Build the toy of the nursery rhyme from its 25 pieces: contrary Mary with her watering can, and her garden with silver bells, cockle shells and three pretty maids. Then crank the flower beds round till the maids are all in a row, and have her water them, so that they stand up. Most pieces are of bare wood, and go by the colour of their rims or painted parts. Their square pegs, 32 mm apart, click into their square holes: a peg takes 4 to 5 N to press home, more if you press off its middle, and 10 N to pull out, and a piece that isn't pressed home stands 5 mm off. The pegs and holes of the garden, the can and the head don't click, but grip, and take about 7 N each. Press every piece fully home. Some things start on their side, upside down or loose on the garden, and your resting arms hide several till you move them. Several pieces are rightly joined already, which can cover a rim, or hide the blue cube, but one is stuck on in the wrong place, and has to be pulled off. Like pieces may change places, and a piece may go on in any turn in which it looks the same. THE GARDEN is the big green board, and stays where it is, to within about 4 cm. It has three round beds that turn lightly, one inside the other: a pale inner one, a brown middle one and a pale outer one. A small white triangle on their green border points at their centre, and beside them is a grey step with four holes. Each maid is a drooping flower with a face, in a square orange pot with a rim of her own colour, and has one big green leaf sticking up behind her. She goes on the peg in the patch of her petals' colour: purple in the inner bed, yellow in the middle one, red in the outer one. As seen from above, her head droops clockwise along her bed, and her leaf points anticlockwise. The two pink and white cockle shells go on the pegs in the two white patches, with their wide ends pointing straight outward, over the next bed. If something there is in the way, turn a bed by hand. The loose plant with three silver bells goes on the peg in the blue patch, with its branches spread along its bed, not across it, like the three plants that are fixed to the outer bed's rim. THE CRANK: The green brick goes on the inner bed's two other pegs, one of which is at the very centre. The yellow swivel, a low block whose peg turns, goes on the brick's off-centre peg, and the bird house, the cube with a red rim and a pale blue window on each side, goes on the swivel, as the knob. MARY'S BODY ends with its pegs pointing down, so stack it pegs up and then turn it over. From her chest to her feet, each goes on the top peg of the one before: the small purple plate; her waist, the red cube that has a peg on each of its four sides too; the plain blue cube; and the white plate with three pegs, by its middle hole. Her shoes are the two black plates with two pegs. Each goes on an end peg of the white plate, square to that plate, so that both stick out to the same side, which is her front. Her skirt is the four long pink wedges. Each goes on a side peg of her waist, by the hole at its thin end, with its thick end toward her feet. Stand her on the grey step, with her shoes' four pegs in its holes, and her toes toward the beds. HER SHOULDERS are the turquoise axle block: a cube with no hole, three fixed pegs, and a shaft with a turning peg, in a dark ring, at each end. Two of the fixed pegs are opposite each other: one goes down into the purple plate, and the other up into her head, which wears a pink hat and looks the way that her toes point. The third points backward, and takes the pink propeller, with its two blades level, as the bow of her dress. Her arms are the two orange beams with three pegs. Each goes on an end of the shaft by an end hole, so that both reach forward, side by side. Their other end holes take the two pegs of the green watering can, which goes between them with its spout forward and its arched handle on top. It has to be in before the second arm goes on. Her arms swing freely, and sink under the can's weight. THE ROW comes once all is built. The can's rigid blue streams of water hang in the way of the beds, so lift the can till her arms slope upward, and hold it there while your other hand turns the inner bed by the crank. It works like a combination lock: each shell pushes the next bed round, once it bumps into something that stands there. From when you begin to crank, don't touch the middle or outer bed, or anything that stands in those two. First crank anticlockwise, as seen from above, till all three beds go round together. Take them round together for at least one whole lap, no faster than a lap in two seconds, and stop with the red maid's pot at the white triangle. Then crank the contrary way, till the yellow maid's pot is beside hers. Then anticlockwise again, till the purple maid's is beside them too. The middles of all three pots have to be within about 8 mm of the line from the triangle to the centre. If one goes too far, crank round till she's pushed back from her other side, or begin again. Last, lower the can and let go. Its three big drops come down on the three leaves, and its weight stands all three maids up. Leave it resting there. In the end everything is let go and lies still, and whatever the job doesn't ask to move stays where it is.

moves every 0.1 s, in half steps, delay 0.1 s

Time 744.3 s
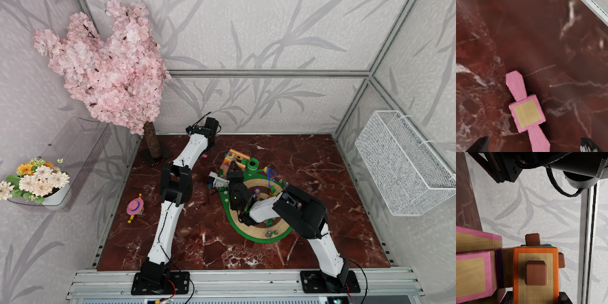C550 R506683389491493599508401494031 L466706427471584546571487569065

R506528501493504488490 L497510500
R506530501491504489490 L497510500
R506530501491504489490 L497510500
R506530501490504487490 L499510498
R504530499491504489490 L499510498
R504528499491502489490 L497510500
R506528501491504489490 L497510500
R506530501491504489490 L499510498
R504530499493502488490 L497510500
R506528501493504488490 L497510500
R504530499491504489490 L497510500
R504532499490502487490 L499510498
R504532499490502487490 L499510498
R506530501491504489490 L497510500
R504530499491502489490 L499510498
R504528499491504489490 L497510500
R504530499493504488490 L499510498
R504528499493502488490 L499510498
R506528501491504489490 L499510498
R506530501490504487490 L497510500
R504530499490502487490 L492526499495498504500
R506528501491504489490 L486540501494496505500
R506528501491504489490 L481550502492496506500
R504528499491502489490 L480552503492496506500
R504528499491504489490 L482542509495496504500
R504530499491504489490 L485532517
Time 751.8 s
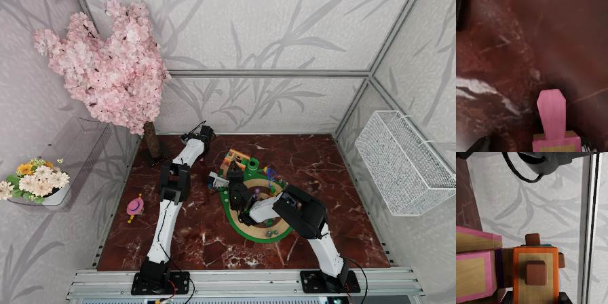C550 R506683389491493599508401494031 L455720424461584537569501572065

R506528501491504489490 L502492496
R506528501491504489490 L503492498
R506528501493504488490 L503492498
R506528501491504489490 L503492498
R506528501491504489490 L503492498
R506528501491504489490 L503492498
R506528501491504489490 L503492498
R506528501493504488490 L502492499
R506528501493504488490 L502492499
R506528501491504489490 L503492500
R506528501491504489490 L503492500
R504528499491502489490 L503492500
R504528499491504489490 L503492500
R506528501491504489490 L508486501
R506528501493504488490 L513480500
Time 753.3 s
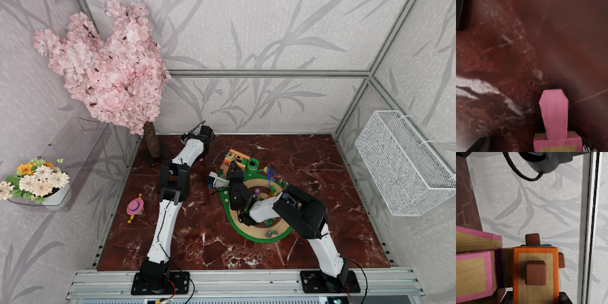C550 R506683389491493599508401494031 L455720424461584537569501572065

R506528501493504488490 L517480502
R504528499491504489490 L521482507
R506528501491504489490 L521484514506502498500
R506528501491504489490 L520488515508502497500
R506528501491504489490 L518492516508500497500
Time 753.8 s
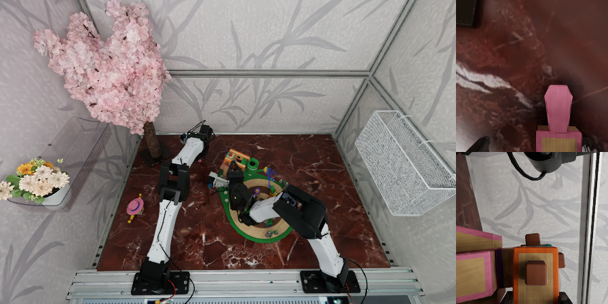C550 R506683389491493599508401494031 L454718422460586533569504572065

R506528501491504489490 L519492518509502498500
R506528501493504488490 L519492518509502498500
R506528501493504488490 L519492518509500498500
R506528501491504489490 L518492519509500498500
R506528501491504489490 L518492519509500498500
R506528501491502489490 L518492519509502498500
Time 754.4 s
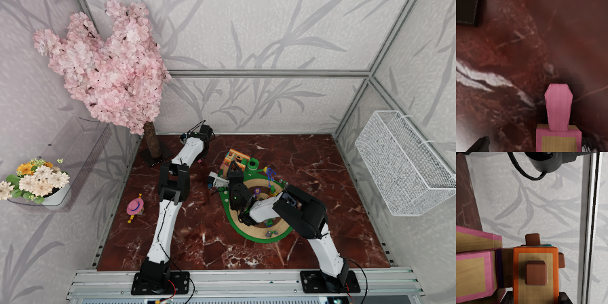C550 R506683389491493599508401494031 L454717422460586533569504572065

R504528499491504489490 L518496519509502498500
R504528499491502489490 L518496519509502498500
R504528499491502489490 L518496519509502498500
R506528501493504488490 L518496519509502498500
R504528499491502489490 L518496519509502498500
R504528499491502489490 L516496518509502498500
R504528499493504491490 L515498516509502498500
R504528499491502489490 L513502510
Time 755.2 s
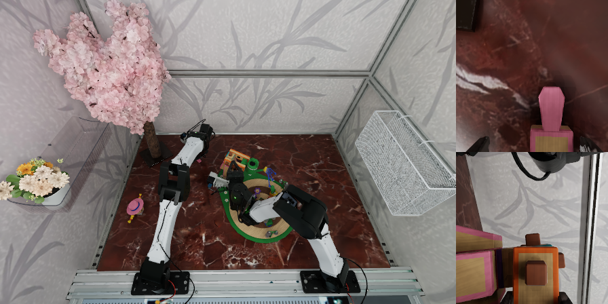C550 R506683389491493599508400494031 L455716424461585536569501572065

R504528499491502489490 L509504505
R506528501491504489490 L507506502
R504528499493502491490 L506506501
R504528499493502491490 L507506499
R506528501493504491490 L506506498
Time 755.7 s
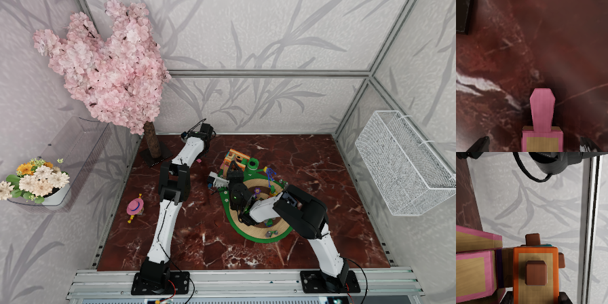C550 R506683389491493599508400494031 L455716424462585537569500572065

R504528499493502491490 L507506499
R504528499493502491490 L506506498
R504528499493502491490 L506506498
R504528499493502491490 L508518497
R504528499493502491490 L509530495
R504528499493502491490 L509528495
R504528499493502491490 L510516497
R504528499493502491490 L510506503
R504528499493502491490 L508504501
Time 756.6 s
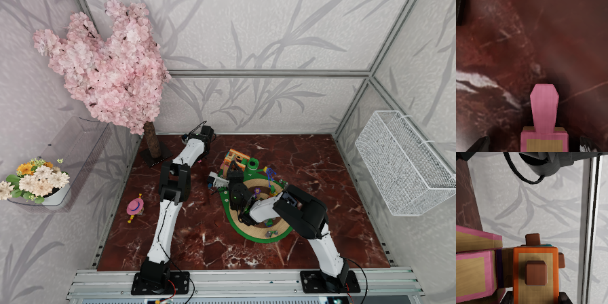C550 R506683389491493599508400494031 L456719424462585537570501572065

R504528499493502491490 L506506498
R504530499493502488490 L506506498
R504530499493502488490 L506506498
R504528499493502491490 L506506498
R503528498493502491490 L505506496
R503528498493502491490 L505506496
R504528499493502491490 L505506496
R506528501493504491490 L506506498
R504528499493502491490 L506504498
R504528499493502491490 L506504498
R504528499493502491490 L506504498
R504528499493502491490 L506504498
R504528499493502491490 L506504498
R504528499493502491490 L506504498
R504530499491502489490 L506504498
R504528499493502491490 L506504498
R504528499493502491490 L506504498
R504528499493502491490 L503504498
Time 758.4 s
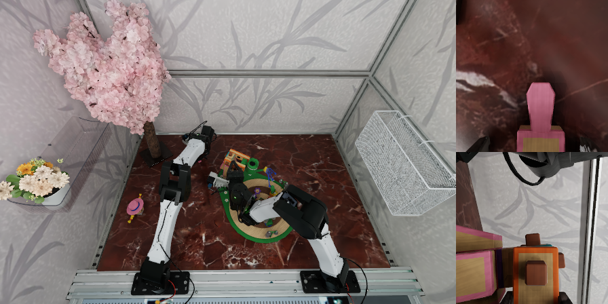C550 R506683389491493599508400494031 L457719424462585537570500572065

R504528499493502491490 L502504499
R504528499493502491490 L500504497
R504528499493502491490 L500504497
R504528499493502491490 L500504497
R504528499493502491490 L500504497
R503528498493502491490
R503528498493502491490 L501500502
R504528499493502491490 L502496503
R504528499493504491490 L504494505502498499500
R504528499493502491490 L502492506
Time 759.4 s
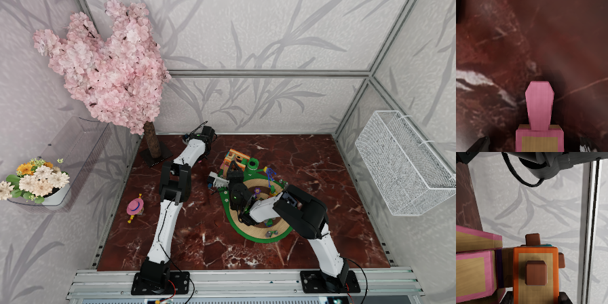C550 R506683389491493599508400494031 L457719424461584538569500572065

R504528499493502491490 L502494503
R506528501493504491490 L501496502
R504528499494502489490
R504528499493502491490
R504528499493504491490
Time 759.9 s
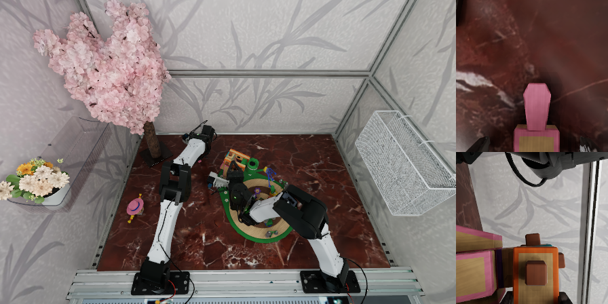C550 R506683389491493599508400494031 L457718425462584538569499572065

R504528499493502491490
R504528499493502491490 L502506499
R506528501493504491490 L500510497
R504528499493502491490 L500510497
R504528499493502491490 L500506500
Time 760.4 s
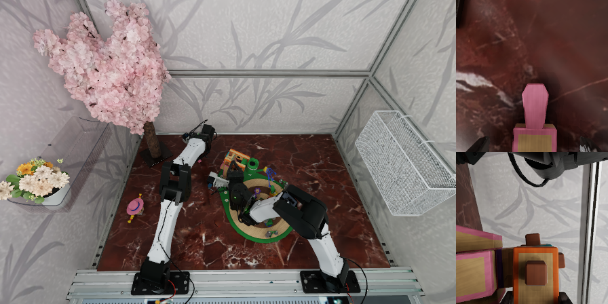C550 R506683389491493599508400494031 L457718425462584538569499572065

R504528499493502491490
R504528499493502491490
R504528499493502491490
R504528499493502491490
R504528499493502491490 L500502500500500500460
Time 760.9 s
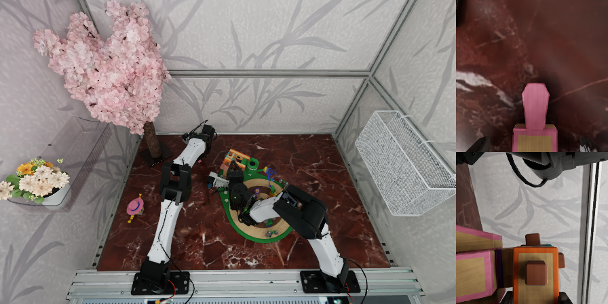C550 R506683389491493599508400494031 L457718425461584538569499572056

R504528499493502491490 L500502500500500500460
R504528499493502491490 L500502500500500500460
R504528499493502491490 L500500500500500500469
R504528499493502491490 L500502500500500500470
R504528499494502489490 L500500500500500500470
